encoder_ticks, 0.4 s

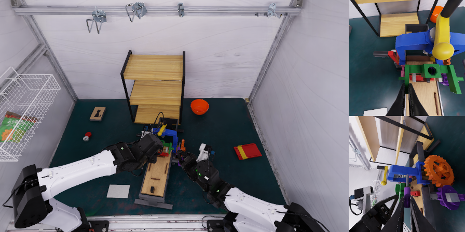R joints 44 57 15 29 9 79, 260 -94 165, 81 55 -20, -4 -29 -96, 13. L joints -56 87 68 -38 -30 -37, 281 40 172, 68 -11 -72, -17 -99 -1, 8. Camera -139 -67 873, 66 0 -75, -1 -100 0
2548,2692,2219,2383,2155,2950,13,1408,3036,2821,1616,1708,1621,8

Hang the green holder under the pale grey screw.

2551,2690,2205,2420,2138,2959,0,1408,3036,2821,1617,1707,1622,0
